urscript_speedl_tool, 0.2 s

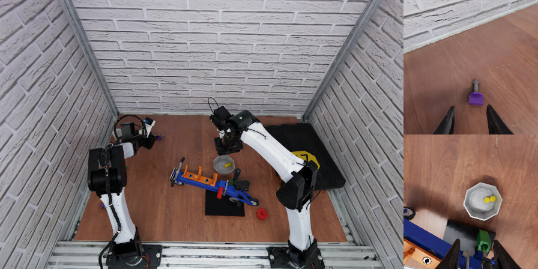R 110 699 474, -6 97 24, 97 0 24, 39. L -241 827 654, 38 55 74, 88 4 -48, 36. Camera 891, 1 78 63, 100 -2 0

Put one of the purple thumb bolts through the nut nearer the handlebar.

speedl(in_tool([0.000, 0.000, 0.000, 0.00, 0.00, 0.00]), a=5) # right
rq_move(150) # right
speedl(in_tool([-0.026, -0.009, 0.000, -0.05, -0.02, -0.01]), a=5) # left
rq_move(154) # left
